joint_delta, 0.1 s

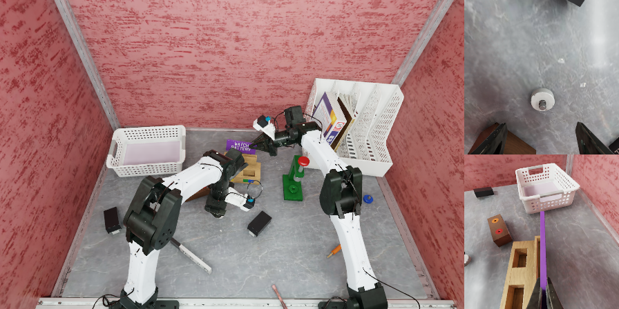R joints 14 151 143 -48 -60 -47, 540 -23 139, 7 90 -43, 99 -12 -7, 6. L joints -34 115 90 -64 0 72, 321 94 65, 0 0 -100, -96 26 -1, 72. Camera -128 71 884, 64 -2 -77, 0 -100 2

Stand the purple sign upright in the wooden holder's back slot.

R503480468517477500494 L503498502496498500501
